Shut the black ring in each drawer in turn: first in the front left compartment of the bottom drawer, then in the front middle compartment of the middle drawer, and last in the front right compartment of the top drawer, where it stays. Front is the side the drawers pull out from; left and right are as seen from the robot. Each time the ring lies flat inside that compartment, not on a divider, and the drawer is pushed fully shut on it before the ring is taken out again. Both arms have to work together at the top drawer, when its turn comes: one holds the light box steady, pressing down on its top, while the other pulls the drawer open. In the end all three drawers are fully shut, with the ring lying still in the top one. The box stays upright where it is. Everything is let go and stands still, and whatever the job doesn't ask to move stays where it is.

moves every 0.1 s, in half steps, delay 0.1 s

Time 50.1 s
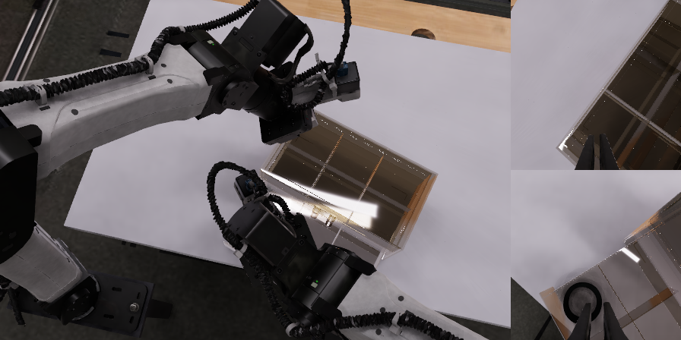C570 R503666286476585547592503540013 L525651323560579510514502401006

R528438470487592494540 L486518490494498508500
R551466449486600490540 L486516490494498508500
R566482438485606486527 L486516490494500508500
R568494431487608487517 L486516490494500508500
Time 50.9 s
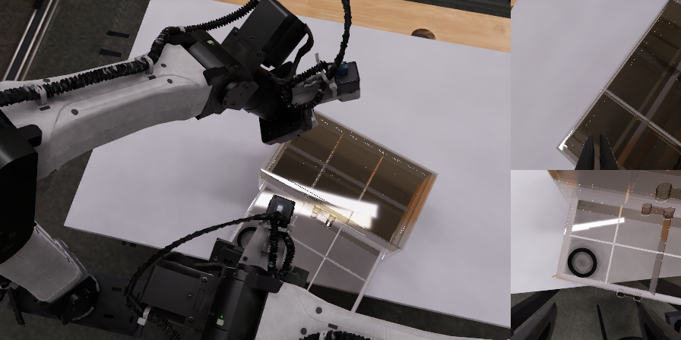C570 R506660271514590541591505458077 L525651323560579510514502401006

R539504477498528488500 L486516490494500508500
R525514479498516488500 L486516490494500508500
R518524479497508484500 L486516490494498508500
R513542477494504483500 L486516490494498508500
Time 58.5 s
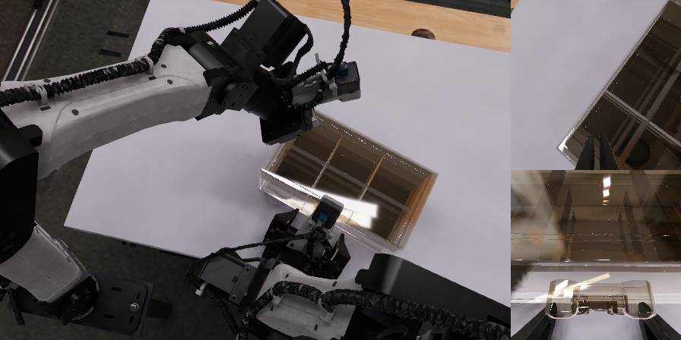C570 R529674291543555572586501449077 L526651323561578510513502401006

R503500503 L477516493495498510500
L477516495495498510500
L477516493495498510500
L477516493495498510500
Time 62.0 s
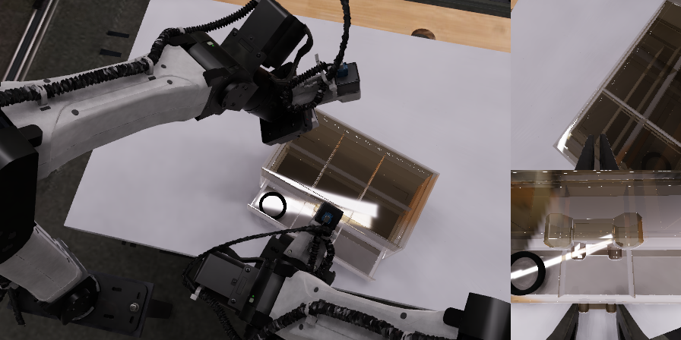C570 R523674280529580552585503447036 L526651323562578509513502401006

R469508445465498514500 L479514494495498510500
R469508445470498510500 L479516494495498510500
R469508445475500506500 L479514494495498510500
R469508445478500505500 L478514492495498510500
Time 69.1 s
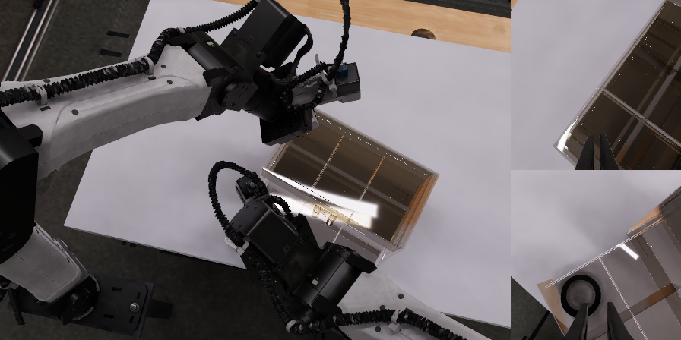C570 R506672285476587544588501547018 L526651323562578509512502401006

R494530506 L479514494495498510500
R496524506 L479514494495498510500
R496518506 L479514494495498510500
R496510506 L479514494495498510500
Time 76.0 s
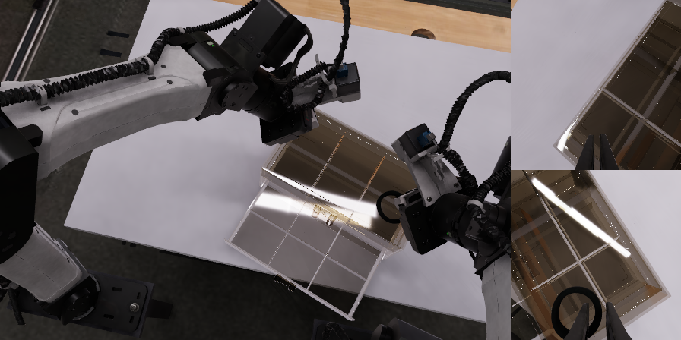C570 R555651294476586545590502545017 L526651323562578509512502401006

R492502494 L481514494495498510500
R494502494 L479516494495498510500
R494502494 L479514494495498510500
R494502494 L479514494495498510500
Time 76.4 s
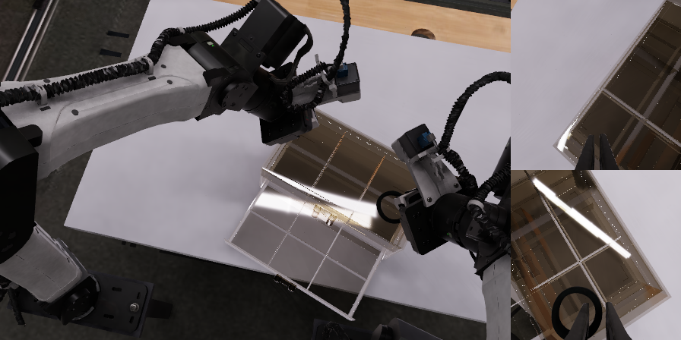C570 R555651294476586545589501545016 L526651323562578509512502401006

R494496494 L481514494495498510500
R494488494 L481514494495498510500
R494470494501500502500 L479514494495498510500
R494452496504500501500 L479514494495498510500
R494422496508500499500 L479514494495498510500
R492392496512500498500 L479514494495498510500
R466382480510520499500 L479514494495498510500
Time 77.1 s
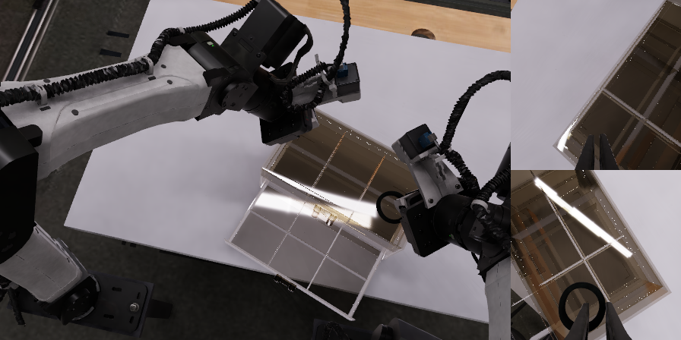C570 R555646294476585546589501545016 L526651323562578509512502401006

R434390459505542503500 L481514494495498510500
R404426433497564509540 L481514494495498510500
R404456422490586514540 L481514494495498510500
R420478423486606515540 L479514494495498510500
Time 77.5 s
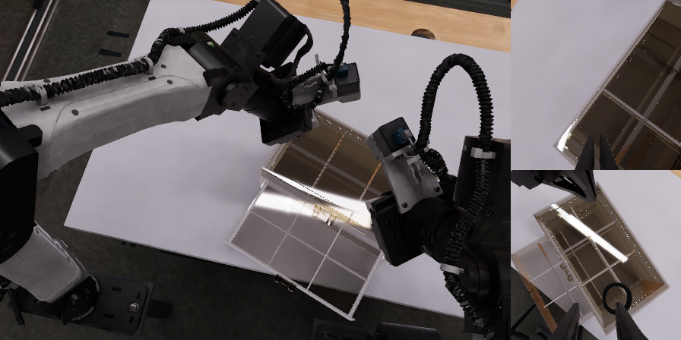C570 R537634286479584550592499540055 L526651323562578509512502401006

R423484429485622513523 L479514494495498510500
R411474429492632509513 L479514494495498510500
R393466426498640507500 L479514494495498510500
R387496428504646505500 L479514494495498510500
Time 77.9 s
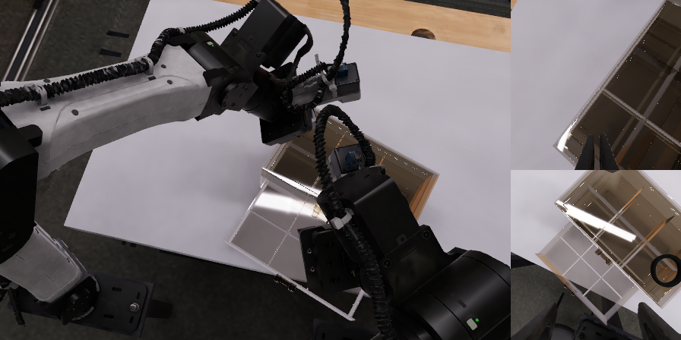C570 R526637277492591540599503514077 L526651323562578509512502401006

R383526427509652501500 L481514494495498510500
R408554440515638499500 L481514494495498510500
R434576454520622497500 L481514494495498510500
R459576472525598498500 L479514494495498510500
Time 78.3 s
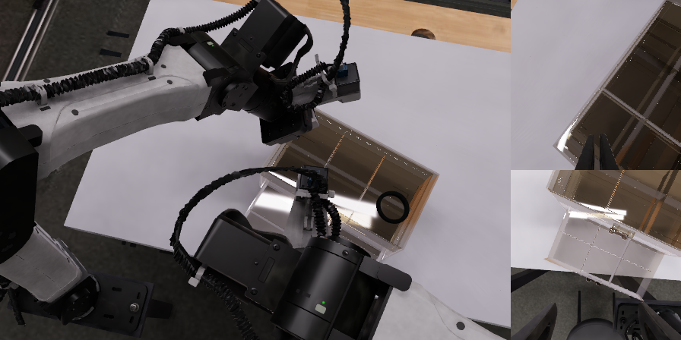C570 R514645270513593534597496475077 L526651323562578509512502401006

R482564489525574500500 L479514494495498510500
R498550507523550507500 L479514494495498510500
R499538517520530510500 L479516494495498510500
R497528518517516507500 L479514494495498510500
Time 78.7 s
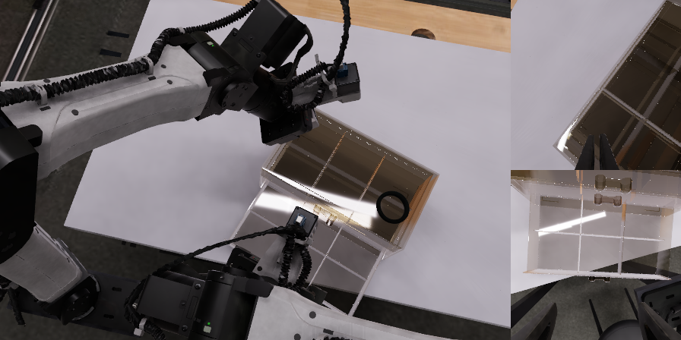C570 R512657266524591534586496450077 L526651323562578509512502401006

R497524518514510504500 L479514494495498510500
R488520515513506502500 L481514494495498510500
R484520509513506502500 L481514494495498510500
R483530506511504501500 L481514494495498510500
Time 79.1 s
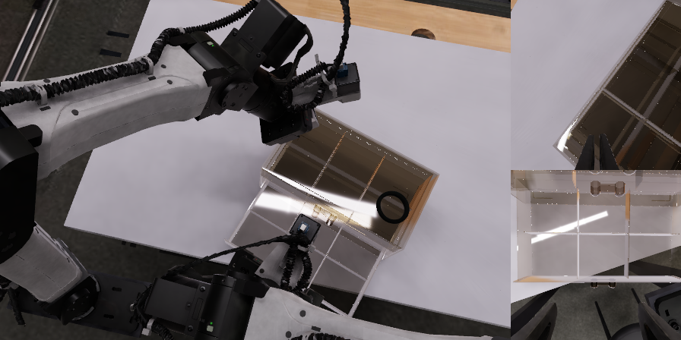C570 R511663267524591534585498447077 L526651323562578509512502401006

R482536502511504501500 L479514494495498510500
R492542503511504501500 L479514494495498510500
R501544502511504501500 L479514494495498510500
R510534505511504503500 L479514494495498510500
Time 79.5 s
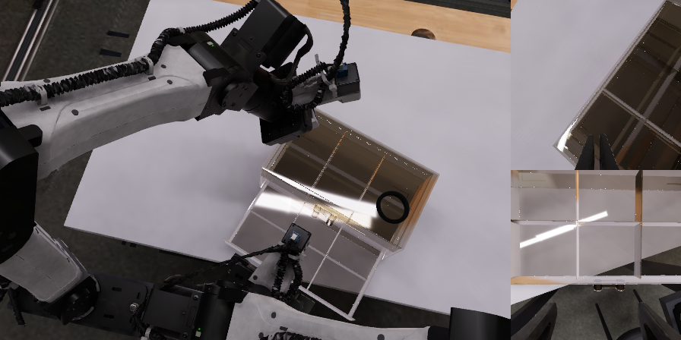C570 R511671265525591535585497447077 L526651323562578509512502401006

R512522511511504503500 L479514494495498510500
R504506513509502503500 L479514494495498510500
R498494513509502503500 L481514494495498510500
R496488514509502501500 L481514494495498510500
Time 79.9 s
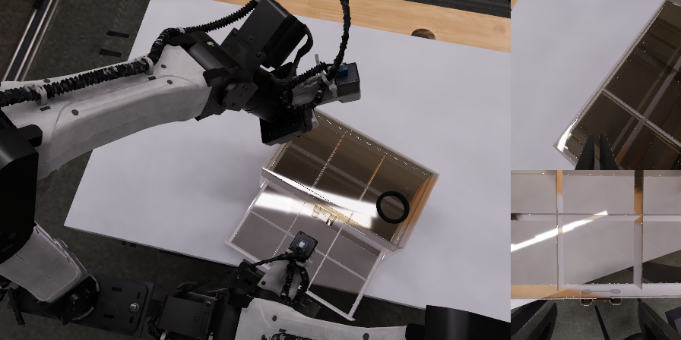C570 R512676265524591535584499446077 L526651323562578509512502401006

R498486513510502499500 L481514494495498510500
R502486512509502497500 L479514494495498510500
R502486512509502497500 L479514494495498510500
R502486512508502497500 L479514494495498510500
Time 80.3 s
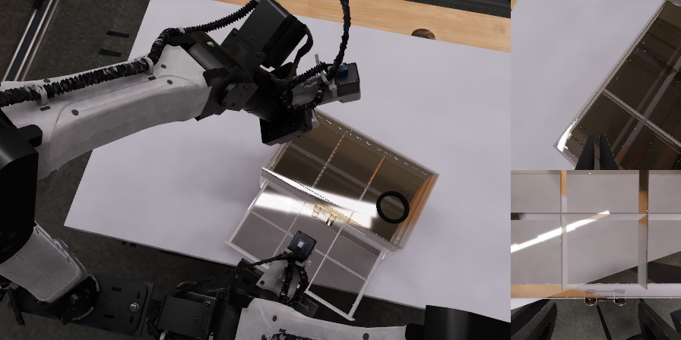C570 R512676265523590536584500446077 L526651323562578509512502401006

R503488508506502498500 L479514494495498510500
R502490506 L479514494495498510500
R501490502 L481514494495498510500
R500492500 L481514494495498510500
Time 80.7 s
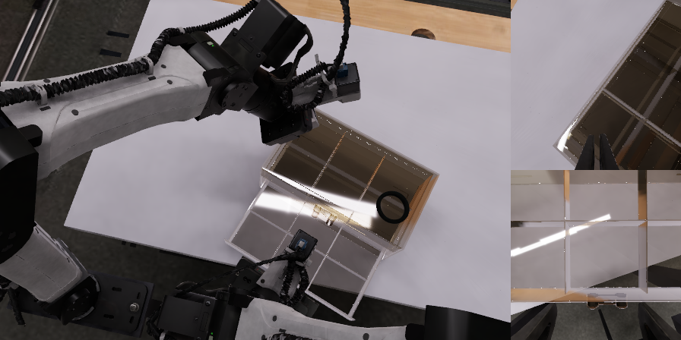C570 R512675266524589538584501446077 L526651323562578509512502401006

R500494500 L479514494495498510500
L479514494495498510500
L479514494495498510500
L481514494495498510500
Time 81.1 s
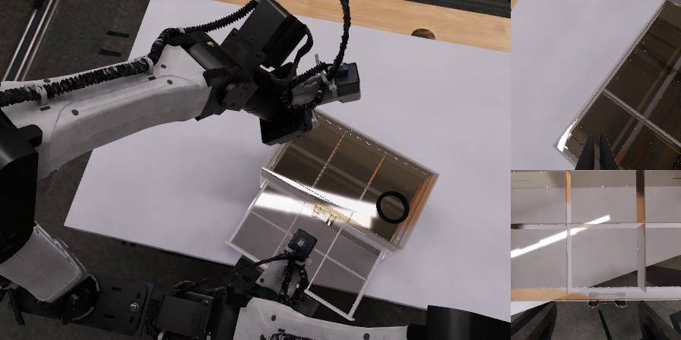C570 R512674266525589538584500446077 L526651323562578509512502401006

L479516494495498510500
L479514494495498510500
R501500502 L479514494495498510500
R501500504 L481514494495498510500
R504500507 L481514494495498510500
R508500512 L479514494495498510500
R513502519 L479516494495498510500
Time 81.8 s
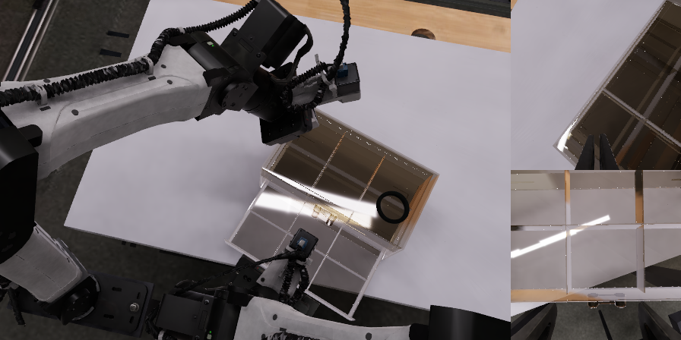C570 R513674267524589538583501445077 L526651323562578509512502401006

R518504521 L479514494495498510500
R521508525 L481514494495498510500
R523510524 L479514494495498510500
R523512526501494497500 L479514494495498510500
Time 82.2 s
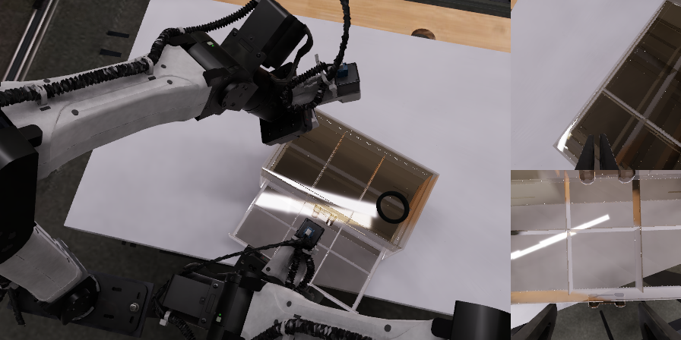C570 R515673270525589537583500444077 L526651323562578509512502401006

R522512527502494499500 L479514494495498510500
R520512527506494498500 L481514494495498510500
R518512528509494497500 L481514494495498510500
R516512530515492493500 L479514494495498510500
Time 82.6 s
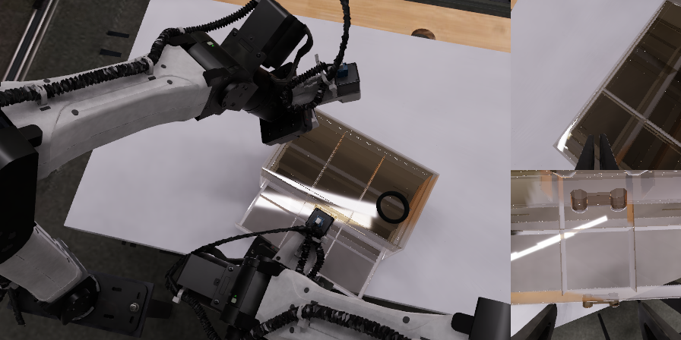C570 R518673274527589538583499444077 L526651323562578509512502401006

R517512532520494491500 L479514494495498510500
R520512534524494490500 L479514494495498510500
R522512535525496487500 L481514494495498510500
R522512535527496485500 L479514494495498510500
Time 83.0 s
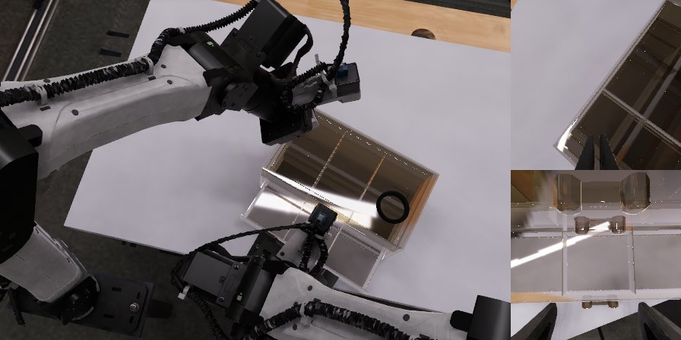C570 R521673277530584546584500445077 L526651323562578509512502401006

R523514537527498485500 L479514494495498510500
R525512536527498485500 L479514494495498510500
R525512536527498487500 L481514494495498510500
R525510536527498487500 L481514494495498510500
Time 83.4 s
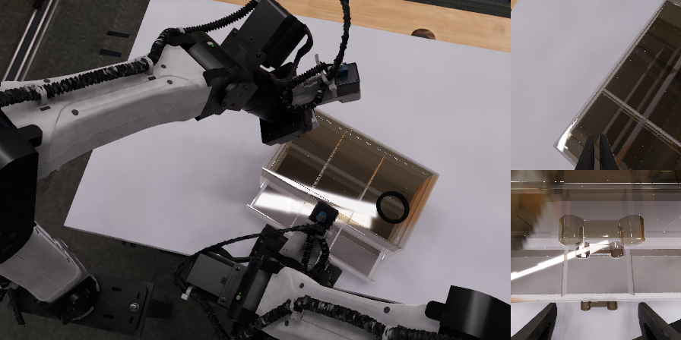C570 R523673282535576555584500446077 L526651323562578509512502401006

R524510534529498486500 L479514494495498510500
R524510534528498484500 L479514494495498510500
R524508534528498484500 L479514494495498510500
R523508530525500487500 L481514494495498510500
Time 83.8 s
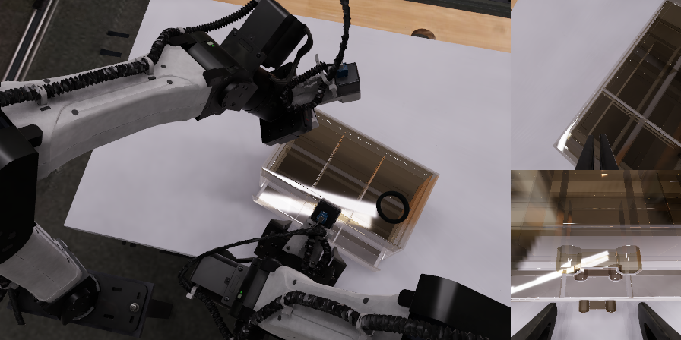C570 R526673286540566563585500447077 L526651323562578509512502401006

R520506527522500491500 L481514494495498510500
R515506520516500492500 L479514494495498510500
R514508516515498493500 L479514494495498510500
R512510511511498494500 L479514494495498510500
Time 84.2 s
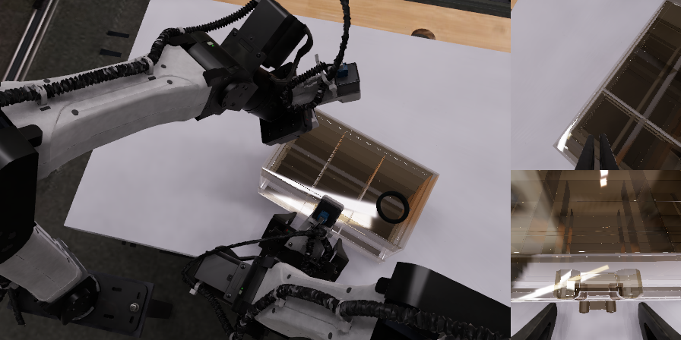C570 R528673289542560568584501446077 L526651323562578509512502401006

R513510506507498496500 L479514494495498510500
R513510508507498496500 L479514494495498510500
R514510510507498496500 L479514494495498510500
R516510511506498494500 L481514494495498510500
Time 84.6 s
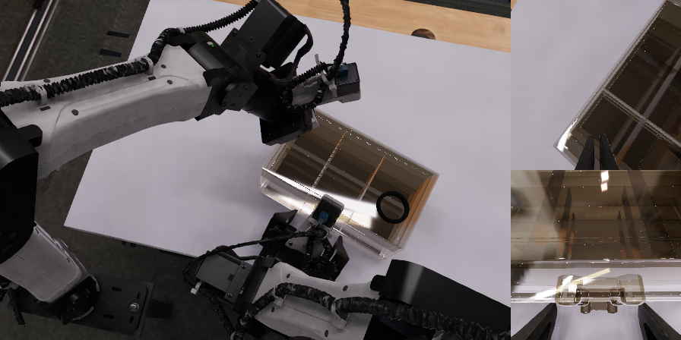C570 R528673290543558569584502446077 L526651323562578509512502401006

R516510511506498494500 L481514494495498510500
R514510510506498494500 L481514494495498510500
R513510506504498494500 L479514494495498510500
R510510505504498494500 L479514494495498510500
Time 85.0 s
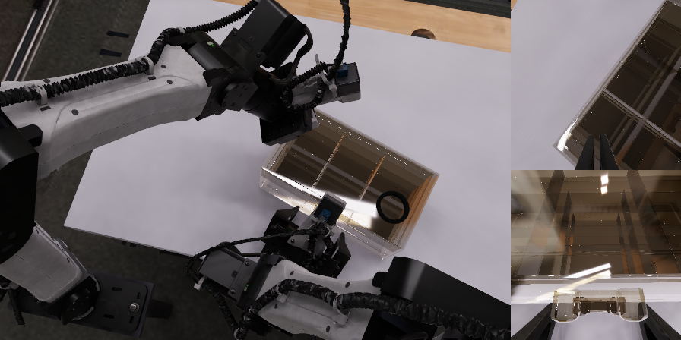C570 R529673291543557570584502446077 L526651323562578509512502401006

R510510505505498496500 L479514494495498510500
R511510503505500496500 L479514494495498510500
R511510503 L479514494495498510500
R511508503 L481514494495498510500
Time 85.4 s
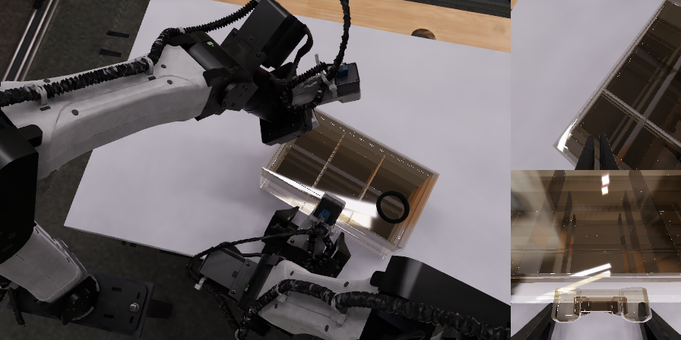C570 R529673291543556571585502447077 L526651323562578509512502401006

R509504503 L480514492495498510500
R509502501 L481514494495498510500
R509502501 L479514494495498510500
R507500502 L479514494495496510500
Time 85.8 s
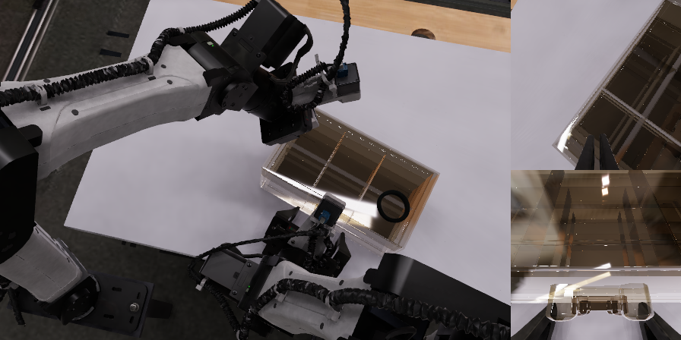C570 R529674291543556571585502447077 L526651323562578509512502401006

R507500502 L479514494495498510500
R503500495 L479514494495498510500
R497500486 L479514494495496510500
R495482485 L479514494495498510500
R496460487 L479514494495498510500
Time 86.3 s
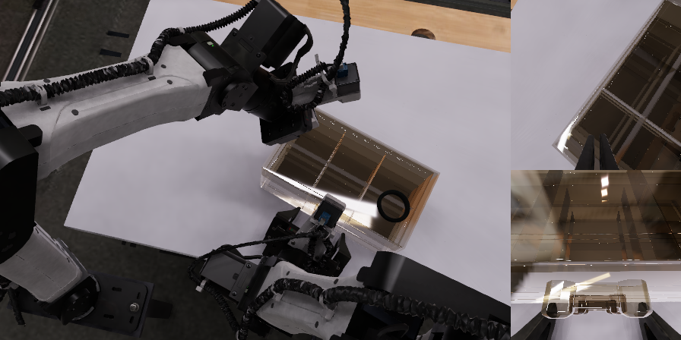C570 R530674290544555571585501447077 L526651323562578509512502401006

R494446494 L479514494495496510500
R491438499 L479514494495498510500
R495454497 L479516494495498510500
R499472496 L479514494495496510500
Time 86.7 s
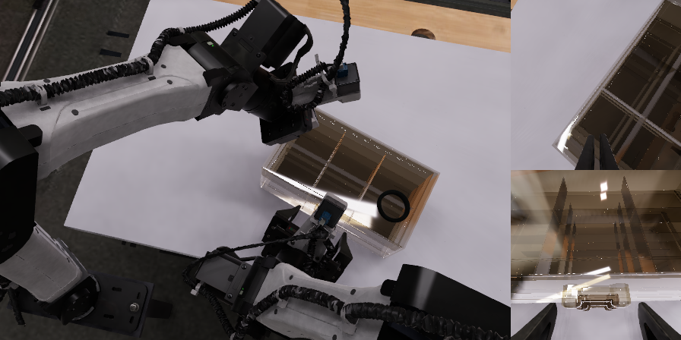C570 R529668290544554572584503446077 L526651323562578509512502401006

R500484494 L481514494495498510500
R496488495 L479514494495498510500
R495488497 L479514494495496510500
R493488498 L479514494495498510500
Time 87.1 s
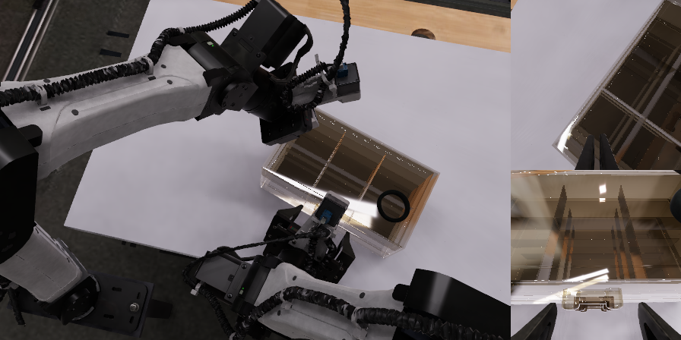C570 R530667290545554571584500446077 L526651323562578509512502401006

R491488499 L479514494495498510500
R493494498 L479514494495496510500
R495498497 L479514494495498510500
R499502496 L479514494495498510500
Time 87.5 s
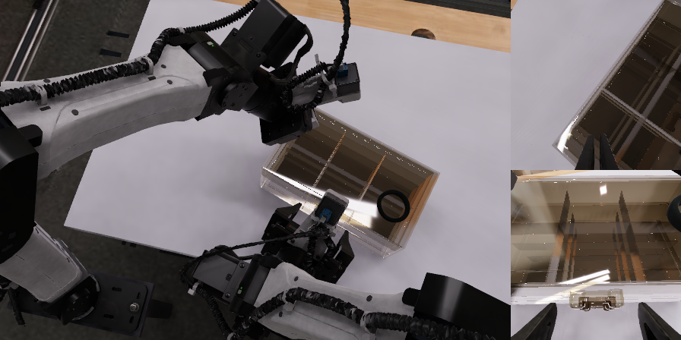C570 R529665290545554571584501446077 L526651323562578509512502401006

L479514494495496510500
R497502499 L479514494495498510500
L479514494495498510500
L479514494495496510500
L481514494495498510500
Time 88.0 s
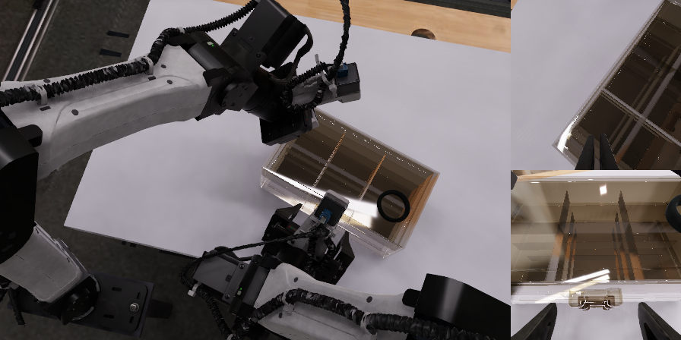C570 R529665290545554571584501446077 L526651323562578509512502401006

R502502506498500501474 L479514494495498510500
R506502511498500501474 L477514495495496510500
R506502511500498500486 L479516494495498510500
R503504508 L479514494495498510500
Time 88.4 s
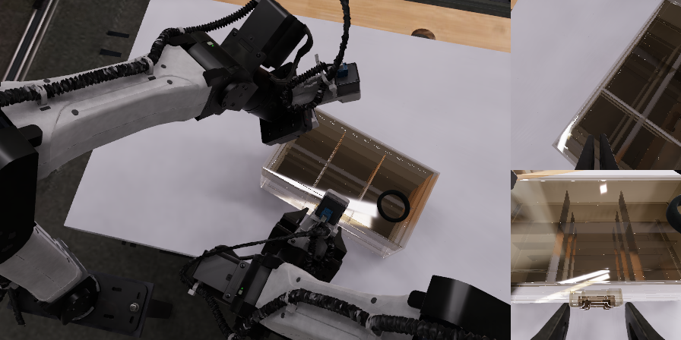C570 R529665290545555571584501446052 L526651323562578509512502401006

R500506506 L479514494495498510500
R501508504 L479514494495498510500
R501508504 L479514494495498510500
R503508503 L479514494495498510500
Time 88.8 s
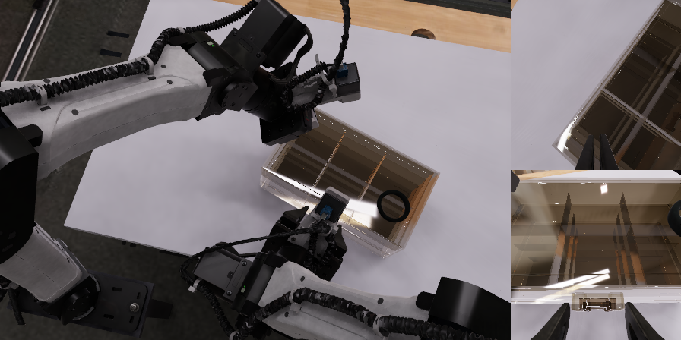C570 R529665290544555571585501447052 L526651323562578509512502401006

R505508503 L481514494495498510500
R507506502 L480514492495498510500
R504502501 L481514494495498510500
L479514494495498510500
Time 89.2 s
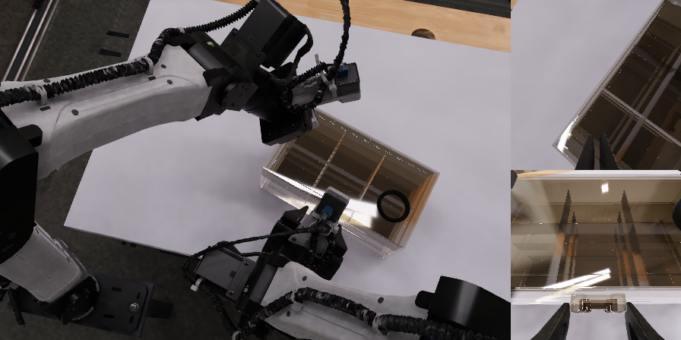C570 R529666291543555571585502447052 L526651323562578509512502401006

L479514494495496510500
L479514494495498510500
R503500501500500500481 L479516494495498510500
R503500501500500500481 L479518494495496510500
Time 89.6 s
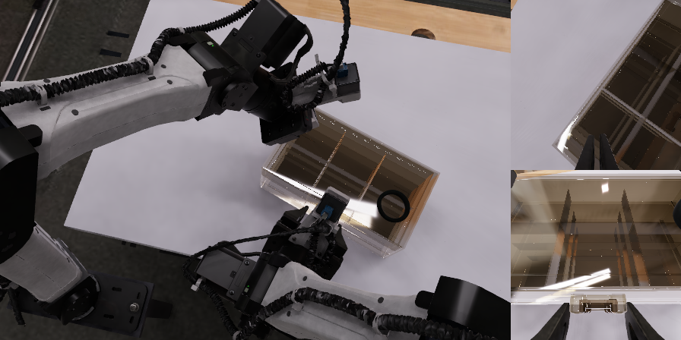C570 R529666291543555571585501447048 L526651323562578509512502401006

R501498502500500500490 L479522494495498510500
L479524494495498510500
R497498497498500501500 L479522494495496510500
R496498493495500504500 L479522494495498510500
R492498488490500508500 L479522494495498510500
R487500481486500509500 L479522494495496510500
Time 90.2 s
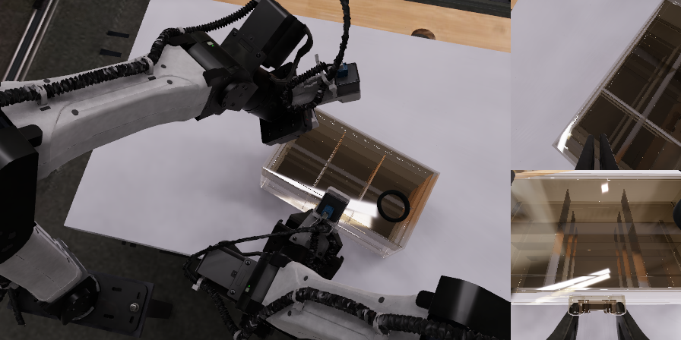C570 R529666290543556571585501447036 L526651323562578509512502401006

R486500477480502511500 L479522494495498510500
R485500473479502511500 L479524494495498510500
R481500468475502513500 L479522494495498510500
R480500466471502514500 L479522494495498510500
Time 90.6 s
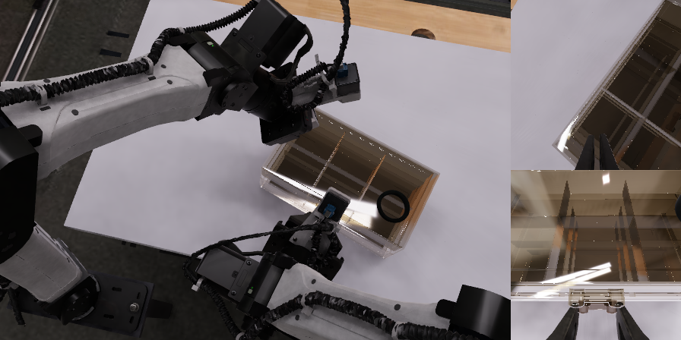C570 R528666289540562568585502448036 L526651323562578509512502401006

R480500465471504514500 L479522494495498510500
R479502463472504516500 L479522494495498510500
R477502463472504516500 L481522494495498510500
R477502463470504516500 L481522494495498510500
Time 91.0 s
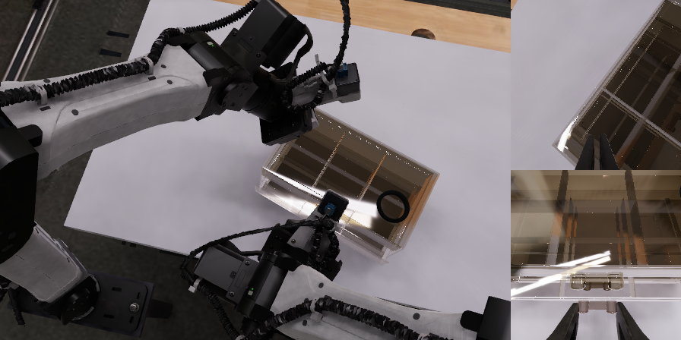C570 R526666286537570561585502447036 L526651323562578509512502401006

R477502461470504516500 L479522494495498510500
R476502460470502516500 L479522494495496510500
R476502460468502517500 L479522494495496510500
R475502458468504517500 L479522494495496510500
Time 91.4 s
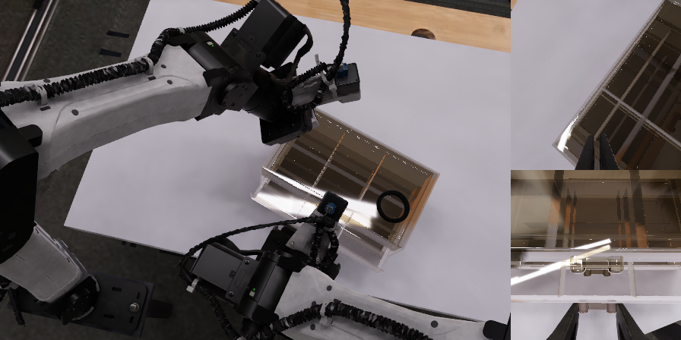C570 R524666282533577555585501447036 L526651323562578509512502401006

R473502458468504517500 L479522494495496510500
R473502458468504517500 L479522494495496510500
R473502456466504520500 L479522494495496510500
R472502454466504520500 L478522497495496510500
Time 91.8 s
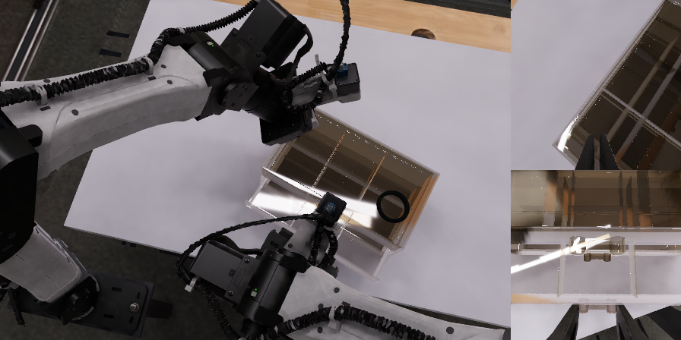C570 R522666279528584547585501447036 L526651323562578509512502401005

R470500455466502520500 L478522497495496510500
R470500455466502520500 L478522497495496510500
R470500455470504516500 L479522494495496510500
R471500457473504515500 L479522494495496510500
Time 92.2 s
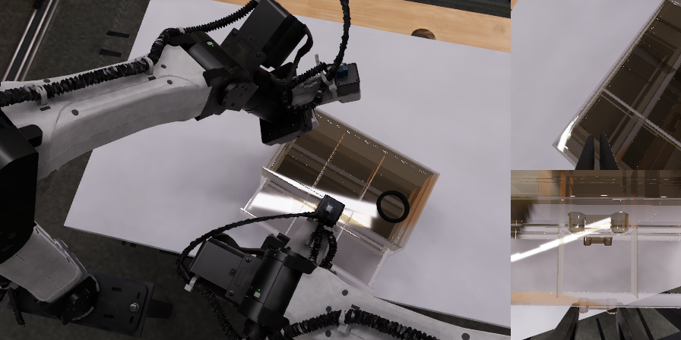C570 R520666276524589539585501448036 L526651323562578509512502401005

R470500455479504511500 L479522494495496510500
R470500455482506510500 L479522494495496510500
R470498453484506509500 L479522494495496510500
R471498457486506509500 L477522495495496510500
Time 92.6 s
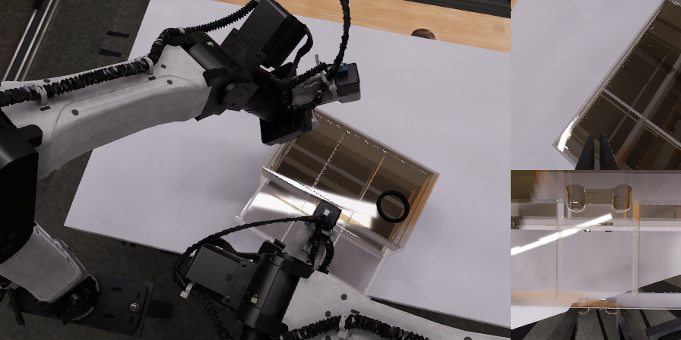C570 R518666272521591536585501448036 L526651323562578509512502401005

R474500460485506507500 L478522497495496510500
R475500464487508506500 L478522497495496510500
R479500469489508504500 L479522494495496510500
R480500471489508504500 L479522494495496510500
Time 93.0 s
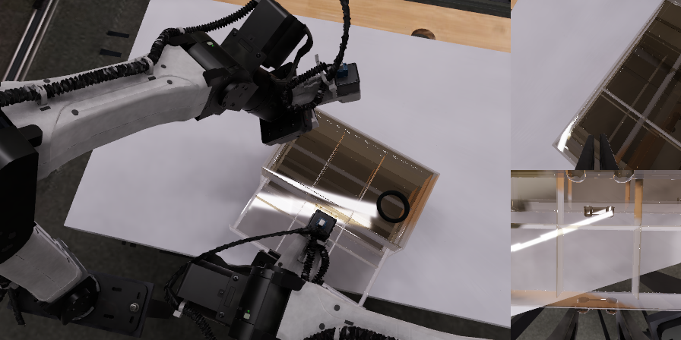C570 R516666269520591535586501448036 L526651323562578509512502401005

R482500477489508504500 L479522494495496510500
R485500480489508504500 L479522494495496510500
R485500482489508504500 L479522494495496510500
R485500482489506504500 L478522497495496510500
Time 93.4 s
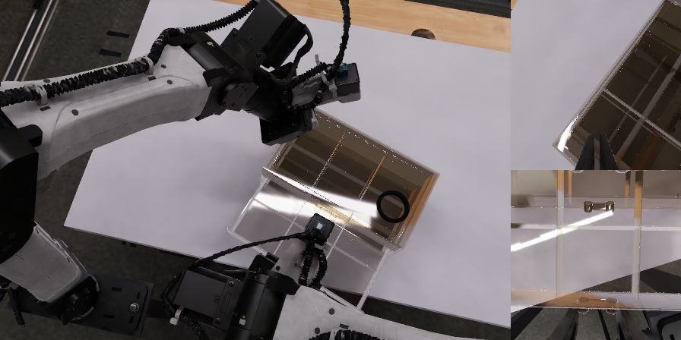C570 R516666269520591535585501448036 L526651323562578509512502401005

R485500482489506504540 L478522497495496510500
R488500483491506503540 L478522497495496510500
R494498489494504502524 L479524494495496510500
R503498495 L479524494495496510500
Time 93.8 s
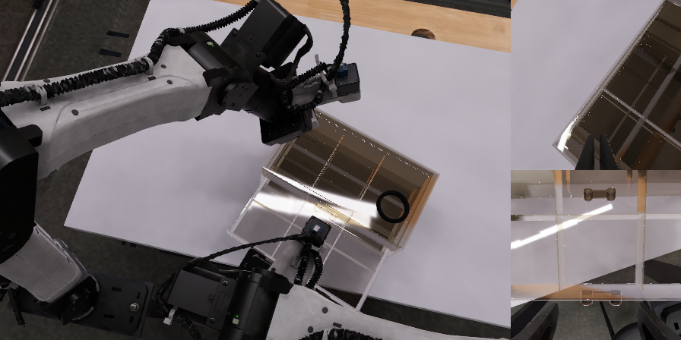C570 R513667266518594530583502445076 L526651323562578509512502401005

R506498500 L479522494495496510500
R507498502 L479522494495496510500
R507498502 L479522494495496510500
R505498503 L478522497495496510500
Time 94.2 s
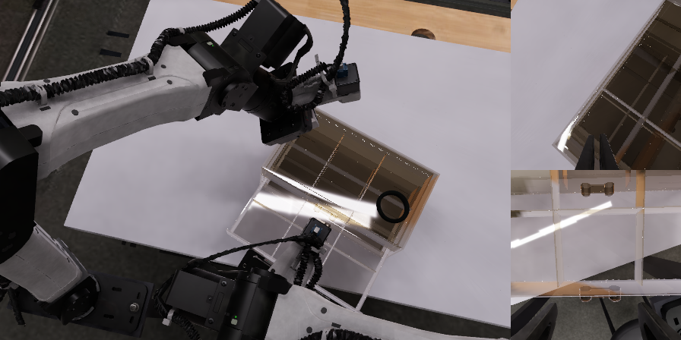C570 R514667266519594529583501444077 L526651323562578509512502401005

R503498503 L478522497495496510500
L479522494495496510500
R496478499503498501500 L479522494495496510500
R492460496504498505500 L479522494495496510500
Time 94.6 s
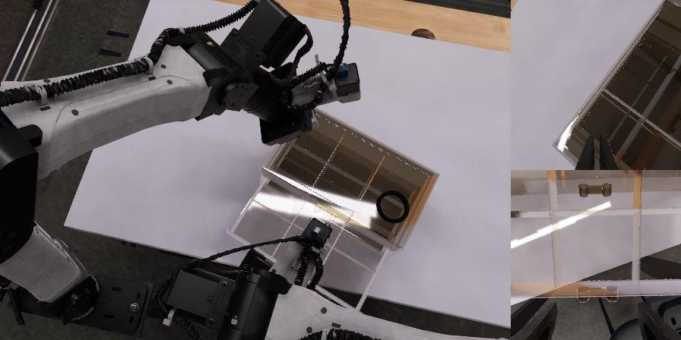C570 R514666266519594529583500445077 L526651323562578509512502401005

R489426491504496507500 L478522497495496510500
R493402485505496509500 L479522494495496510500
R500376481504494505460 L479522494495496510500
R509364478504490499460 L479522494495496510500
